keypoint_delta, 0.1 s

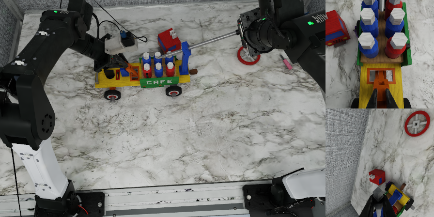R 207 526 435, -10 75 65, 34 64 -68, 14. L -127 661 422, 63 77 4, 7 0 -100, 11. Camera 790, -1 93 38, 100 1 0

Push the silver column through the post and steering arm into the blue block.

R480513503502512487492494505 L500500500498501511500501488
